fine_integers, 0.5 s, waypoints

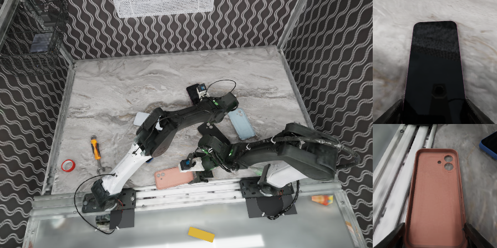R 79 -6 14, -13 74 -66, 99 17 -1, 75. L 390 -99 15, 71 19 -68, 28 -96 3, 71. Camera -127 4 848, 46 -2 -89, -8 -100 -2
7922,-553,1409,-15471,-18287,-6901,7512,38998,-9858,1477,-27736,-4202,-12157,7094

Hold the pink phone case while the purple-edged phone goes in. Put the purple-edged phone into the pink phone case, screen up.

10078,-1730,6869,-13373,-18115,-8086,3456,38826,-5580,9497,-28409,-2280,-14428,3035
